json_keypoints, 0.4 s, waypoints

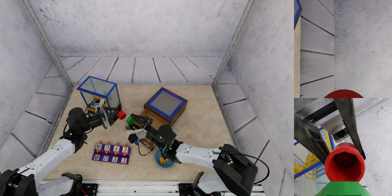R 251 29 263, 57 82 11, 35 -36 87, 48. L 287 91 276, 45 -89 -1, 1 -1 100, 35. Camera -141 -46 879, 65 0 -76, 0 -100 0
{"right": {"points": [183.1, -69.6, 249.2, 239.2, 40.6, 233.1, 262.6, 16.4, 291.9]}, "left": {"points": [232.3, 198.0, 277.7, 286.8, 90.8, 304.0, 286.4, 91.3, 248.5]}}

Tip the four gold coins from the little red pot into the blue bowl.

{"right": {"points": [181.9, -69.9, 251.9, 246.0, 32.1, 256.0, 253.8, 23.7, 276.3]}, "left": {"points": [232.2, 195.6, 280.5, 286.2, 88.6, 292.0, 286.5, 88.5, 272.0]}}
